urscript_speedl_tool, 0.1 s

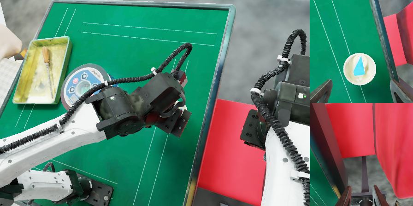R 102 535 74, -1 100 0, 91 1 -42, 32. L -112 567 166, 21 94 27, 83 -2 -56, 90. Camera 956, -26 91 31, 96 27 0

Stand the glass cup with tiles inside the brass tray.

speedl(in_tool([-0.011, -0.025, 0.000, 0.12, -0.01, -0.03]), a=5) # right
rq_move(168) # right
speedl(in_tool([-0.002, 0.001, 0.007, 0.03, 0.00, 0.01]), a=5) # left
rq_move(11) # left
